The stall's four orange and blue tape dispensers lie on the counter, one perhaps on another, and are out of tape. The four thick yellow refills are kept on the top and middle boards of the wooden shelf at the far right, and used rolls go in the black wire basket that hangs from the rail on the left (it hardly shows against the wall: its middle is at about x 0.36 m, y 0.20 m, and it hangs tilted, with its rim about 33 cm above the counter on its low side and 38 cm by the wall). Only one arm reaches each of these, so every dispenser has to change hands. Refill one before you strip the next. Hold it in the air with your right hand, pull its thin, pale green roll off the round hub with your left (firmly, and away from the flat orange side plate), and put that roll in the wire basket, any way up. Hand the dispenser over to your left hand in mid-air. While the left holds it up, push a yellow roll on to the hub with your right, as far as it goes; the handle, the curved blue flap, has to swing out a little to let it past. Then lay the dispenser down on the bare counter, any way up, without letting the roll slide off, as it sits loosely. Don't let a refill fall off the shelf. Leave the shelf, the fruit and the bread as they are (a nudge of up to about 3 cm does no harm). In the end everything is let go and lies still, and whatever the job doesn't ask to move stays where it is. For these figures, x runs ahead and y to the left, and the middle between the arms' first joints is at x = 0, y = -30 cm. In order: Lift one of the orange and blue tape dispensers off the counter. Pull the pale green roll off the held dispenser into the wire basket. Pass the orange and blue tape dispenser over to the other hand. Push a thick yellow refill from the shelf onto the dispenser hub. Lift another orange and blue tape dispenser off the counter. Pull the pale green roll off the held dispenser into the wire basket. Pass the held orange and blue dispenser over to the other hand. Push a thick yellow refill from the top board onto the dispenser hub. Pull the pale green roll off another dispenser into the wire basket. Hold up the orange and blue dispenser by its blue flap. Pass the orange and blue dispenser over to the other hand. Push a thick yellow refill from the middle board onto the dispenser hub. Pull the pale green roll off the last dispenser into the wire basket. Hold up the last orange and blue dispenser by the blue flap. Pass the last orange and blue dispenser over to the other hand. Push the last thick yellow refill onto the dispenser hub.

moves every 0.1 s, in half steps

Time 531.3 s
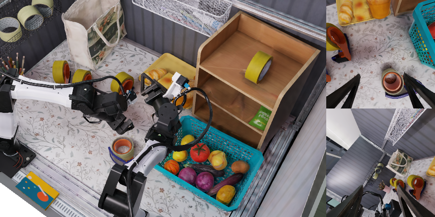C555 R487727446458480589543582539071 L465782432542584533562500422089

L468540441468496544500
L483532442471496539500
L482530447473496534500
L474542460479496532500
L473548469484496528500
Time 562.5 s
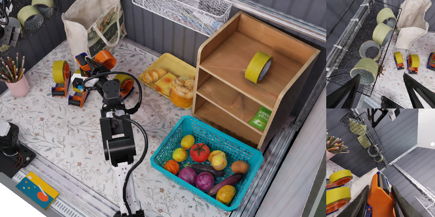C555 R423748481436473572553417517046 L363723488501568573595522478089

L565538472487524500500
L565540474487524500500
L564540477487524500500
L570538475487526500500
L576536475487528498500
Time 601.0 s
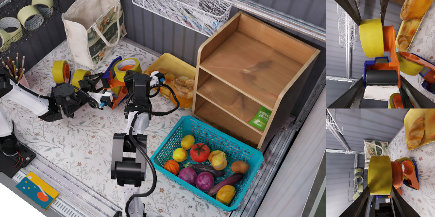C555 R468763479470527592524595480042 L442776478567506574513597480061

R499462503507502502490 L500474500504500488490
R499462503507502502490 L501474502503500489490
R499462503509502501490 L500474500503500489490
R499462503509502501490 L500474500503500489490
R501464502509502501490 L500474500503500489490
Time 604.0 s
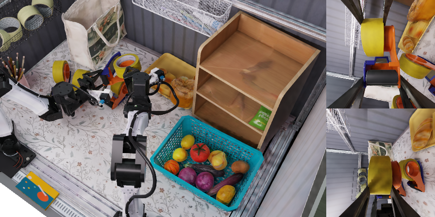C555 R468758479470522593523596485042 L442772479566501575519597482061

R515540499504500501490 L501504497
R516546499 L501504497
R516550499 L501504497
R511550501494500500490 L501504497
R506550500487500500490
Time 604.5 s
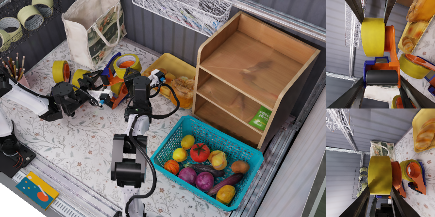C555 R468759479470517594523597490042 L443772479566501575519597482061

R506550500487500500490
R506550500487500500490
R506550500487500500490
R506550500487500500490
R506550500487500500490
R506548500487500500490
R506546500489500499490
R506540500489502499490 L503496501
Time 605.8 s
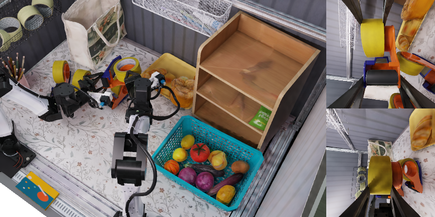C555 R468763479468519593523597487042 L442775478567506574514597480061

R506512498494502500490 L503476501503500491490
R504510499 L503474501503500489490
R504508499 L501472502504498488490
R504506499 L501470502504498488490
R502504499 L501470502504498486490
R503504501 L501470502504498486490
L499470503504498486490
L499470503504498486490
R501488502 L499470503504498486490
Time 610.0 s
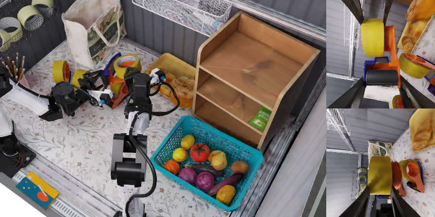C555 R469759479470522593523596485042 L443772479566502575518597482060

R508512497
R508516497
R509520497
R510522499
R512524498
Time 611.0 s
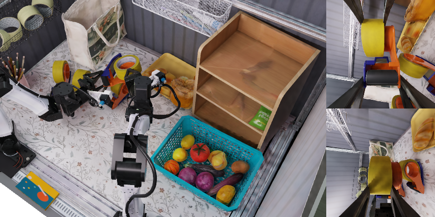C555 R469760479469518593523597489042 L443773478567502574517597482060

R510538499493504498490 L500494500
R504538501491502499490 L500496500
R504538501489502499490 L498496501
R504538501489502499490 L498496501
R504538501489502499490 L498496501
R504538501489502499490 L498496501
R504538501489502499490 L498496501
R504538501489502499490 L498496501
R504536501489502499490 L498496501
R504536501489502499490 L498494501
R504534501491502499490 L498494501
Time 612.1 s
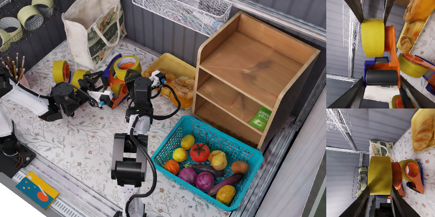C555 R469761478469518593523597489042 L443774478567503574516597481060

R504532501491502499490 L499492503
R504526501493504498490 L501488502500498494490
R504520501493504498490 L501484502501498491490
R506516500495504497490 L501480502501498491490
R504514499495502497490 L499478503501498491490
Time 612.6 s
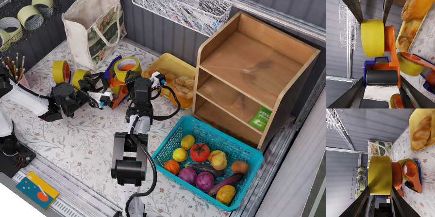C555 R469763479469519593523597488042 L442775478567506574513597480060

R504514499 L501478502503498491490
R504510499 L501478502503498489490
R504508499 L501476502503498489490
R504508499 L499476503503498489490
R504508499 L499474504503498489490
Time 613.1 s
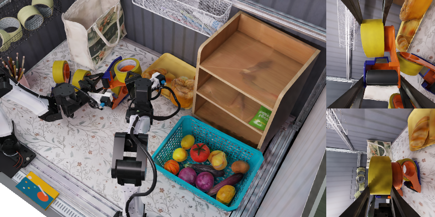C555 R469764478469521593523596486042 L442776478567507574512597480060

R504506501 L499474503504498488490
R504504501 L499472503504498488490
R503502501 L499470504504498488490
R504502501 L499472504504498488490
R504502501 L499472504504498488490
L499470504504498488490
R504502501 L499470503504498488490
L499472503504498488490
L501470502504498488490
L501470502504498488490
L499472503504498488490
L499472503504498486490
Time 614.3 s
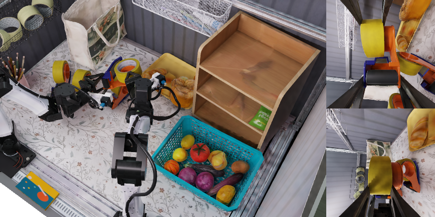C555 R469764478469521593524596486042 L442776478567507574512597479061

L499472503504498486490
R499490503498502501490 L499472503504498486490
R495478504 L499472503504498486490
R491462505499502503490 L499472503504500486490
R489452506 L499472503504500486490
R491458503 L500474500504500488490
R492460501504500505490 L502474499504502488490
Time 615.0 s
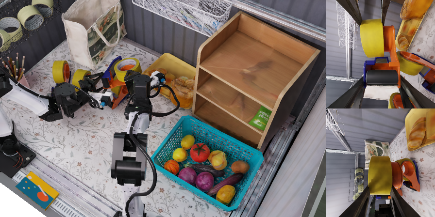C555 R469763479470525592524595481042 L442776478566507575513597480061

R491462499506500504490 L502474499504502488490
R491462499508500504490 L502474499504502488490
R491462499508500504490 L501476497504502488490
R491462499508500504490 L501476497504502488490
R491462499508500504490 L502476499504502488490
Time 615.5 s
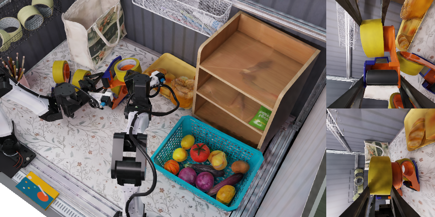C555 R469763479471526592524595480042 L442776478566507575513597480061

R493464498508498506490 L502476499504502488490
R494464500510498505490 L501476497504502488490
R492468501509496503490 L501478497503502489490
R492472501509496501490 L502480499503502491490
R492476501509496501490 L502484499503502491490
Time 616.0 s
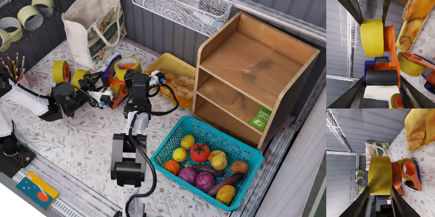C555 R469762479472525593522596481042 L442774478566505575515597481061

R492478501507496502490 L502486499502502493490
R492482501507496502490 L502488499502502493490
R494484502507496502490 L501490497502502493490
R494484500506496500490 L501490497502502493490
R494486500504496501490 L501492497
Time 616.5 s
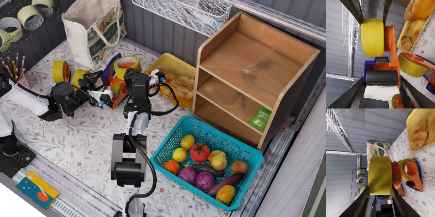C555 R469760479472524593522596482042 L442773479566503575517597481061

R494490500 L501494497
R496492499 L503496497
R496494499 L503498497
R496496499 L503498497
R496496499 L503498497
R496498499 L503500497
R496498499 L503500495
L503500495
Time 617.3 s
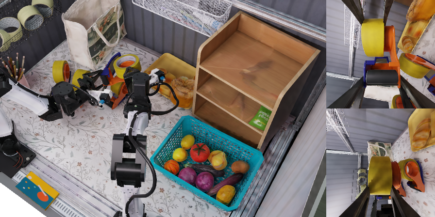C555 R468759479471523593522596483042 L442772479566502575518597481061

L503500497
L503502497
L503502497
L503504497
R496496501 L503510495
R496496501 L503510495
R502502499 L503510495
R508508499 L503510497
R510514499 L501510497
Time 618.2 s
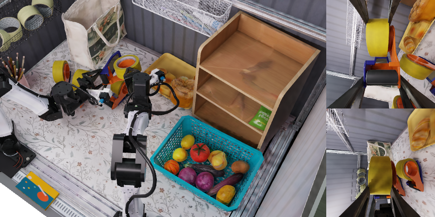C555 R469760479470523593523596483042 L442771479566500575521596482061

R509520497504502499490 L501510497
R508518497 L501510497
R510520499 L499510498
R508518499 L498508501
R508516499 L498508501
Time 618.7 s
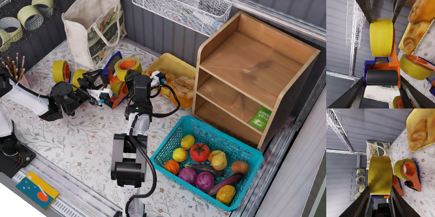C555 R469762478471523593523596484042 L442771479566500575520596482061

R508518499 L498508501
R508524499 L498508501
R508522499 L498508501
R509520501 L498506501
R507518502 L498504501
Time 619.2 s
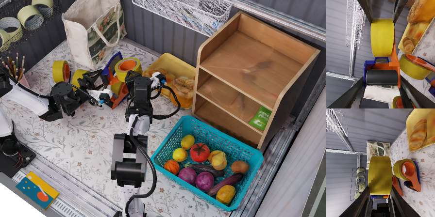C555 R469762478471522593523596484042 L443771479567500574520596482061

R507516502 L498504501
R507516502 L498504501
R507516502 L498504501
R507516502 L498504501
R508514504
R506512504
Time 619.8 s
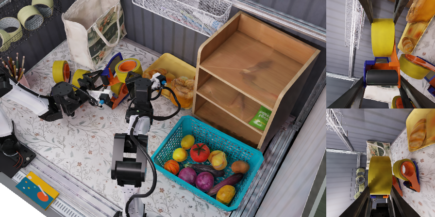C555 R470764478470521593523596485042 L442772479567501574519596482061

R506508504
R507506502
R507504502
R507504502
R506504500
R506504500
R506504500
R506504500
R506504500
R506504500
R506504500
R504502501
R504502501499500498519
R504502501499500498519
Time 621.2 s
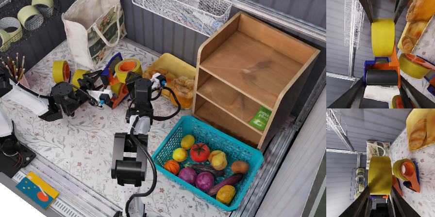C555 R471764478472522593523596485051 L442772479566501575519597482061

R504504501499500498517
R482498497500492500500
R467496496500488500500 L502496499
R469494495501488502500 L502496499
R472494497501490502500 L502496499
R475496496501490502500 L504496499
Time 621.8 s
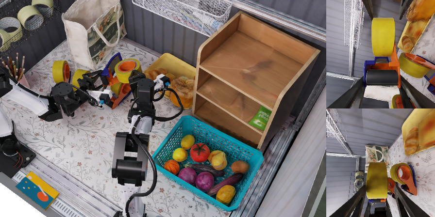C555 R473765479475523594523596483060 L442772479566502575518597482061

R488490477501492502500 L502496499
R503484457 L502496499
R517478431 L502496499
R524470414 L502494499
R533466415502500499500 L501494502
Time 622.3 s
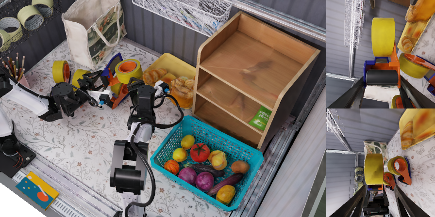C555 R473766469471525592523596481060 L442772479567501574518597482061

R538454418504500499512
R536454419503500497512
R526464439504500499507
R513476464 L508500487491502492490
R504488486 L515502474482506485490
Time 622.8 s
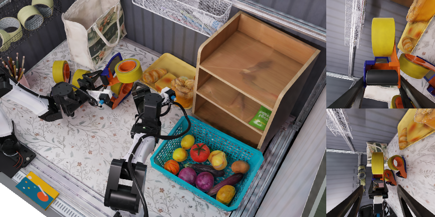C555 R478761457471524593523596482071 L442772478567501575521596480061

R504494492 L519506462472508478490
R506490494 L523508455465512471490
R507488496 L521510455460510469490
R507486496 L520512458458508468490
R503486497 L517518461455508471490
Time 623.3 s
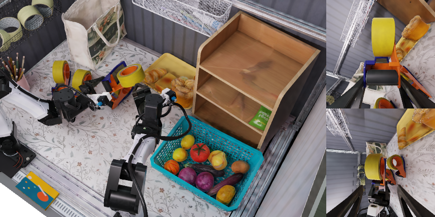C555 R479761457471524593523596482071 L447774469572502570537584460061

R502488499 L517522461453508471490
R500494500 L515530463451508474490
L514536466452506476490
L511546469449506481490
L509556470448506483490
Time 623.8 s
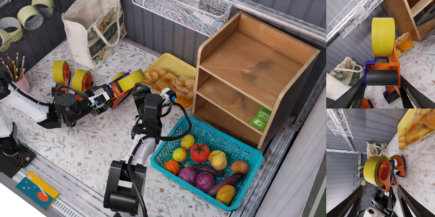C555 R479760456471524593523596483071 L450777462576507565549560437061

L506572473448506488490
L506582473446508490490
L504598473446508495490
L501616472445508499490
L497630472446506503490
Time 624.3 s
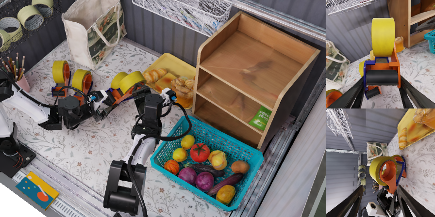C555 R479760456471524593523596483071 L452782458578512561555531423061

L495632472448506502490
L494622477456504500490
L494602481466502499490
L495574485476502497490
L496556487484500495490
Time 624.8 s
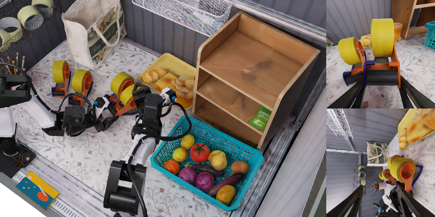C555 R479760457471523593523596483071 L452801455579526556556507418061

L496546489488500496490
L492548490491502499490
L489548493495502504490
L489542493498502507490
L489542493499502509490
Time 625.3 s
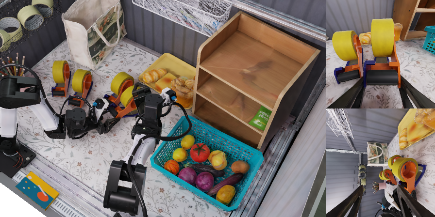C555 R479760457471523593523596483071 L453804455580524556558498418061

L487544494499502509490
L487550494497502509490
L487550494497502511490
L487546494500502513490
L487538494502502512490
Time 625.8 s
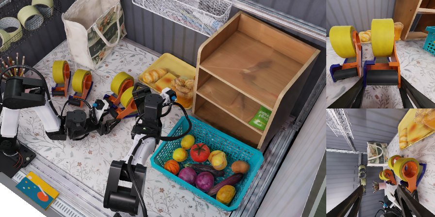C555 R479760457471523593523596483071 L453806455580523556558494419061

L487534494502504512490
L487534494502504514490
L485534492503504516490
L485536492503504516490
L485534494503504516490
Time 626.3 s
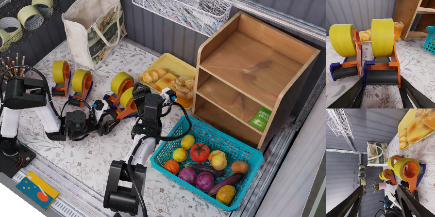C555 R479760457471523593523596483071 L453807455580523556558494419061

L490528495502502514490
L494514496503502508490
L499508498
L497508499
L498506501
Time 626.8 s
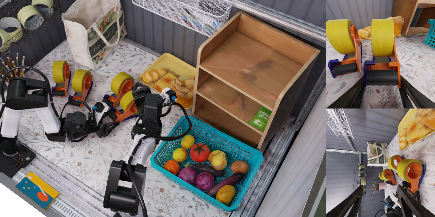C555 R479760457471523593523596483071 L452810454580526555557497418061

L498504501
L498504501
hold
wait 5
L500500500500500500521
L500500500500500500521
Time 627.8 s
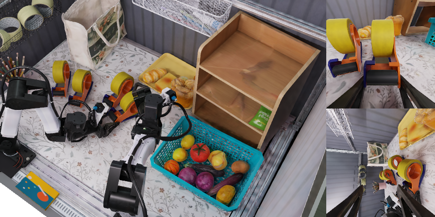C555 R479760457471523593523596483071 L452810454580526555557497418070

L500500500500500500519
L498508501
L496512499498500507500
L496512499498500507500
L482500489498500507500
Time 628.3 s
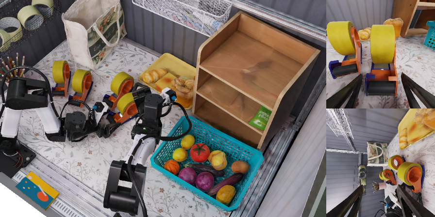C555 R479760457471523593523596483071 L452810454580525555557497418080

L468488479
L455444473
L453406473
L458394480
L459414484498494507500
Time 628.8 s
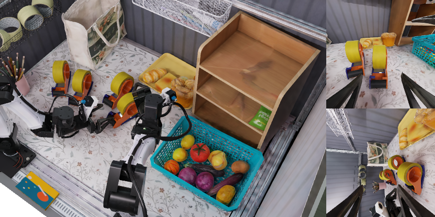C555 R479760457471523593523596483071 L446790448583519553555494417080

L466480492497494518500
L477522499497496524500
L489534504498496520500
L495522504497496511500
L499508503
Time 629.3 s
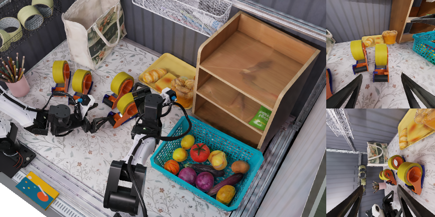C555 R479760457471523593523596483071 L442790447580526554556498417080

L499504503
hold
hold
L503496501
hold
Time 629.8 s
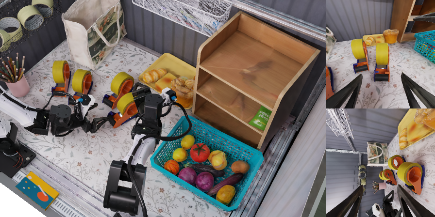C555 R479760457471523593523596483071 L442790448579527555557498418080

hold
hold
hold
hold
hold
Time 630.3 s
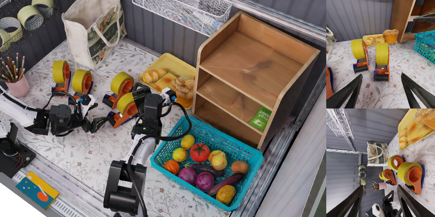C555 R479760457471523593523596483071 L442790448579527555558498418080

hold
hold
hold
hold
hold
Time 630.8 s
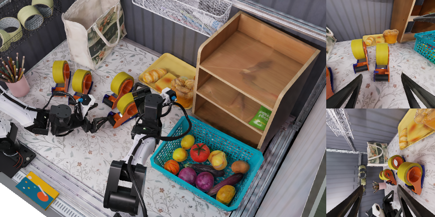C555 R479760457471523593523596483071 L442790448579527555558498418080

hold
hold
hold
hold
hold
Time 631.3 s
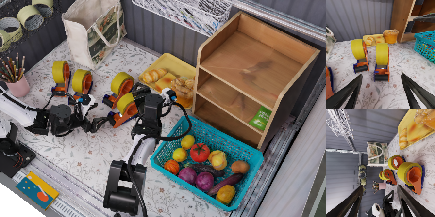C555 R479760457471523593523596483071 L442790448579527555558498418080

done
